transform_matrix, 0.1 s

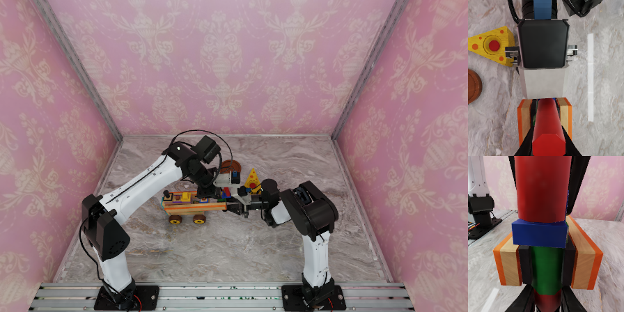R 292 -11 103, -2 100 -6, 100 2 8, 26. L 285 3 187, 2 -40 -92, -100 1 -2, 22. Camera -114 -57 872, 64 1 -77, 0 -100 -1
right matrix: -0.084 0.996 -0.018 0.292 0.059 0.023 0.998 -0.011 0.995 0.083 -0.061 0.103; gripper: 0.026
left matrix: -0.018 -1.000 0.016 0.285 -0.917 0.010 -0.399 0.003 0.399 -0.022 -0.917 0.187; gripper: 0.022

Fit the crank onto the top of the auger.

right matrix: -0.073 0.997 -0.016 0.293 0.073 0.021 0.997 -0.013 0.995 0.071 -0.075 0.092; gripper: 0.016
left matrix: -0.014 -1.000 0.004 0.287 -0.926 0.011 -0.377 0.002 0.377 -0.009 -0.926 0.178; gripper: 0.011
